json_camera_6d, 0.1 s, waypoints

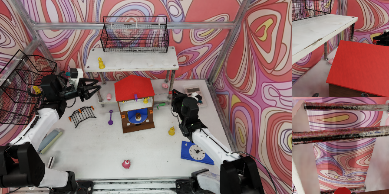R 149 -24 804, -20 -67 71, 4 72 69, 14. L -233 -59 726, 89 -33 32, 46 67 -58, 39. Camera 873, -1 -63 -78
{"right": {"position": [0.149, -0.024, 0.804], "rotation": [0.979, -0.165, 0.116, 0.040, 0.722, 0.691], "gripper": 0.014}, "left": {"position": [-0.233, -0.059, 0.726], "rotation": [0.022, -0.663, -0.748, 0.462, 0.670, -0.580], "gripper": 0.039}}

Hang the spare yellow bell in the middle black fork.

{"right": {"position": [0.148, -0.023, 0.803], "rotation": [0.978, -0.167, 0.124, 0.036, 0.724, 0.688], "gripper": 0.011}, "left": {"position": [-0.269, -0.093, 0.734], "rotation": [0.068, -0.673, -0.737, 0.391, 0.697, -0.601], "gripper": 0.038}}
